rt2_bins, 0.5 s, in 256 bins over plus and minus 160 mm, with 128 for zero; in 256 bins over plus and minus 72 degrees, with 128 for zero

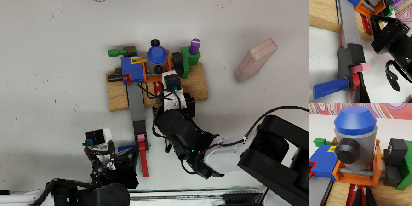R 297 -66 57, 91 20 -37, 22 -98 1, 7. L 134 13 62, 70 -53 -48, -9 -73 67, 0. Camera 0 0 854, 31 -5 -95, -3 -100 4

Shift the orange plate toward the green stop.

0 141 134 120 127 128 128 240 128 128 128 128 128 128 255
